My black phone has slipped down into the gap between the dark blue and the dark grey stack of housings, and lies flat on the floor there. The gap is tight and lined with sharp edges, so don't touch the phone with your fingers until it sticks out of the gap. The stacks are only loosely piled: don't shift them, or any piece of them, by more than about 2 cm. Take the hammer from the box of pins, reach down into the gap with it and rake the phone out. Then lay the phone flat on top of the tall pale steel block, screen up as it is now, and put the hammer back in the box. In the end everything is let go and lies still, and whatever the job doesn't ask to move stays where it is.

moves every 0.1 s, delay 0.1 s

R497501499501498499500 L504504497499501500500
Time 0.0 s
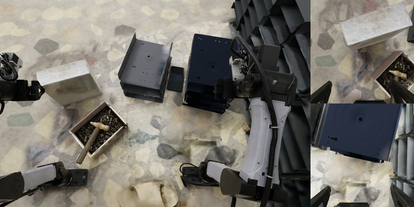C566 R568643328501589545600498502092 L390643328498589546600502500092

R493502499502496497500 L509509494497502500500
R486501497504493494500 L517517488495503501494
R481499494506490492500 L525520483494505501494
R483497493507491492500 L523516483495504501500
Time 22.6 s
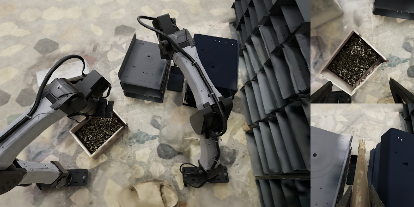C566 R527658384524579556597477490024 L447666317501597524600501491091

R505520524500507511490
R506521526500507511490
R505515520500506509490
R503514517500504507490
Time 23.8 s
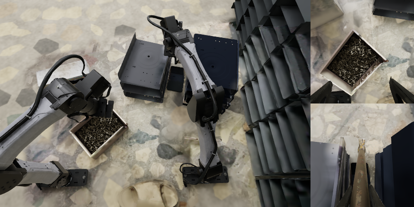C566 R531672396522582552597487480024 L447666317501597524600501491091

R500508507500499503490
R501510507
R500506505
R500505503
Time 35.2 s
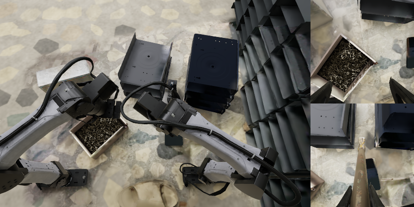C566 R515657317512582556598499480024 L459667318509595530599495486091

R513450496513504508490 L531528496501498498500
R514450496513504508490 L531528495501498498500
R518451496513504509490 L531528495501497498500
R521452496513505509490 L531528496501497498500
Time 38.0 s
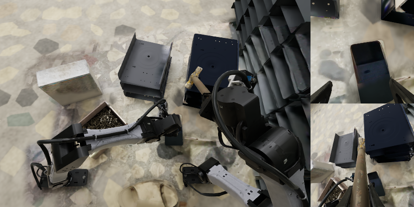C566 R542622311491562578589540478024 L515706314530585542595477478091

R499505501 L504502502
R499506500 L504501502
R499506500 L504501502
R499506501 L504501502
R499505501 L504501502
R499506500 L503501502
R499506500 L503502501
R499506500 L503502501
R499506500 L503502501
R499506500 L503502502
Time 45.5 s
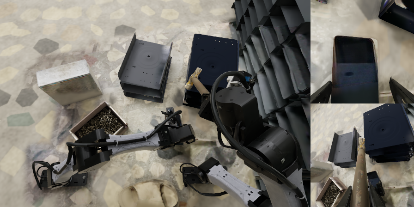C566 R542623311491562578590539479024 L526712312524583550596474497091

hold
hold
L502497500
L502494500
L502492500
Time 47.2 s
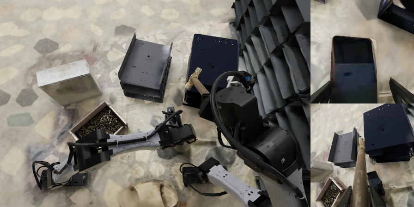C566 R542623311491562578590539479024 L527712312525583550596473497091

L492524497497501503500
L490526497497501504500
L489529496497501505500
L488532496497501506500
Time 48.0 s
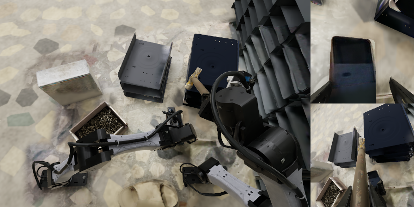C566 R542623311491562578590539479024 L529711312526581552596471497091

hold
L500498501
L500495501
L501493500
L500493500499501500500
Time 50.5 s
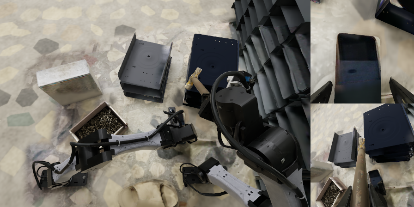C566 R542623311491562578590539479024 L529712312525582551596473496091

hold
hold
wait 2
L499501503499500502500
L497502505498501505500
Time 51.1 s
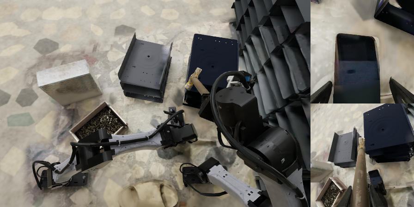C566 R542623311491562578590539479024 L529712312524583550596474496091

L497504507498501506500
L497506508498501506500
L499505507499501504500
L500505504
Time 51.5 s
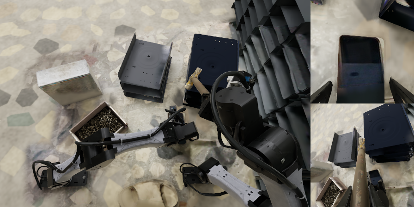C566 R542623311491562578590539479024 L528714314519585549598480497091

L500505502
L499504502
L499505502
L499504502
L499504501
L499504501
L499504502
L499504502
L499504501
L499503502
L499503502
L499503502
L499503501
L499503502
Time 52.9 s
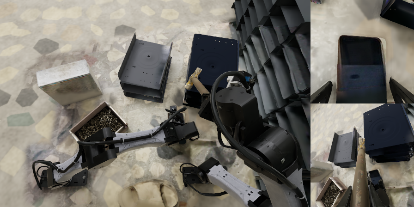C566 R542623311491562578590539479024 L528715314519585549598481497091

L498503501
L498503501
L498503501
L498503501
L498504501
L498504501
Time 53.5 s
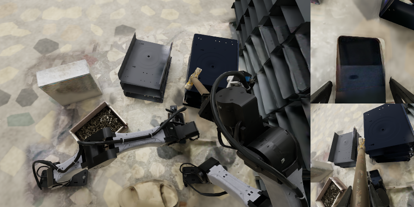C566 R542623311491562578590539479024 L529714314519585549598480496091

L498504501
L497504500
L497503500
L497504500
L497504500
L497503500
L497504500
L497503500
L500501502501500501500
L503499503503500501500
L505499504505500501500
L506497504507499502500
L505497504509498503500
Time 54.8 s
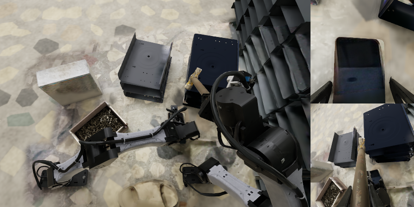C566 R542623311491562578590539479024 L530715316519584551598481496091

L504498503511498503500
L504498500512498504500
L505498497512499504500
L505498496511499504500
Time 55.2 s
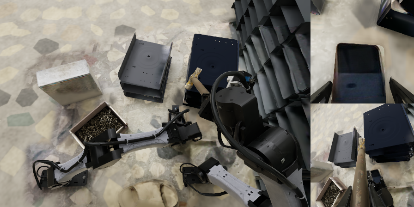C566 R542623311491562578590539479024 L531716317515579559599484496091

L503498496510499504500
L503498496507499504500
L504498496505499505500
L505498496504500504500
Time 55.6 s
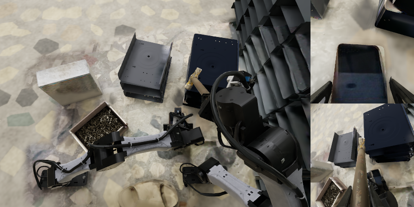C566 R542623311491562578590539479024 L531716317510577564599490496091

L506498496503500503500
L505498495503500504500
L505499495503500504500
L505499495503500504500
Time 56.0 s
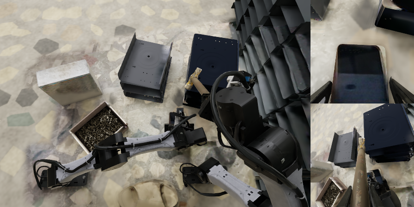C566 R542623311491562578590539479024 L531717318506576564600496496091

L504499495503500504500
L504498495502500502500
L504497494
L504497494
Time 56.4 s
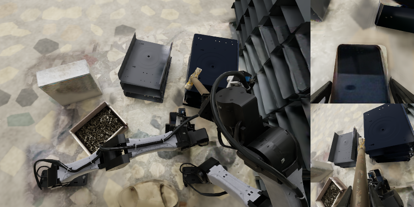C566 R542623311491562578590539479024 L532717318503576565600499496091

L504497494
L503497494
L503497494
L502498494
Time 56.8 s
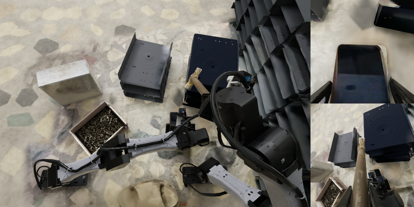C566 R542623311491562578590539479024 L532717318503576565600499496091

L502498494
L502498494
L502498494
L502498494
L502498494
L502498494
L502497495
L502498495
L501498496
L502498496
L501498496
L501498496
L501498496
L501498496
L501498496
L502498496
L502498496
L502498496
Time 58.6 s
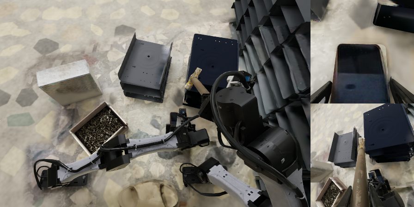C566 R542623311491562578590539479024 L532717317503576565600499496091

L501500496502501500500
L501503496
L500503496
L497504496
L497504495501501502460
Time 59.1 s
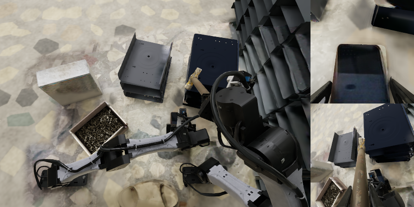C566 R542623311491562578590539479024 L533717318504576565600498496091

L497504495501501502460
L496504495501501502460
L496504495501501503460
L496504495501501503460
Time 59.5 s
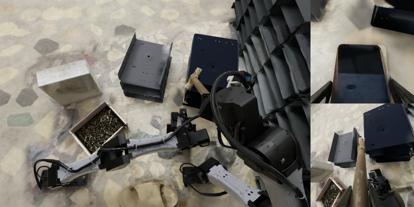C566 R542623311491562578590539479024 L533717318505575566600498495089

L496500495
L495496495
L491487495
L488478495
L480470495
L476462495
L478459496
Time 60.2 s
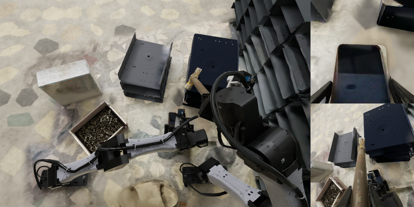C566 R542623311491562578590539479024 L527716316500576565600504496089

L485457499501501496490
L493460502502501494490
L497466502503500495490
L499472502503500496490
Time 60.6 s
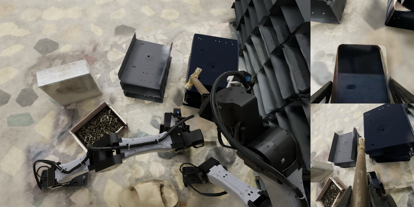C566 R542623311491562578590539479024 L524711315501577564600503495089

L498475502502500497490
L498475503502500497490
L498475503503500497490
L499475502503500496490
L498475502503500497490
L498475503503500497490
L498475503503500497490
L498475503503500497490
L498475503503500497490
L498475503503500497490
L498476503503500497490
L499479503502500497490
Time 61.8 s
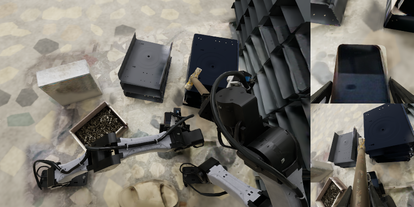C566 R542623311491562578590539479024 L524708315503576565600501494089

L499487502
L498495502
L498499501
L498498501
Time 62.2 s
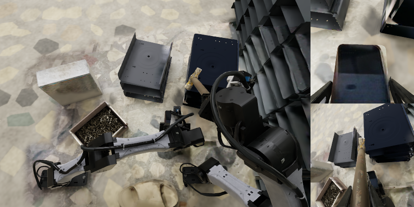C566 R542623311491562578590539479024 L524706315504576565600500494089

L499497501
L499497501
L500497501
L500497501
L500497501
L499497501
L494492502501501500490
L488487503501503500490
L479477505501505499490
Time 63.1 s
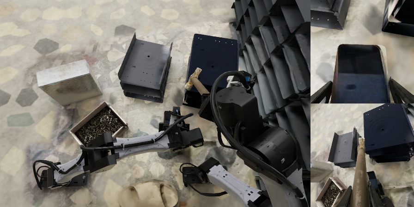C566 R542623311491562578590539479024 L522706315504576565600501493089

L472469508501507499490
L470468509500507500490
L469470509500509501490
L469475507499510501490
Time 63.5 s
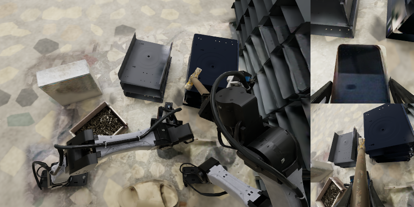C566 R542623311491562578590539479024 L513695318510574566599498487089

L468477505498511502490
L479485503498508502490
L481485503499509502490
L478485502498509501490
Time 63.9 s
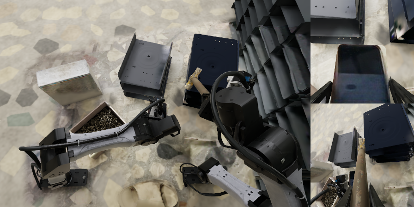C566 R542623311491562578590539479024 L504686320515574566598499479089

L470481504498510502490
L480483504499508500490
L482482504499509500490
L479485502498510501490
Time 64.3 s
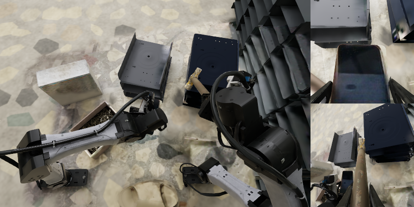C566 R542623311491562578590539479024 L495679321519574565596499472089

L472483503497511502490
L482487503498509501490
R496503500499499501490 L482486502498509501490
R493505500498499503490 L478489501497511502490
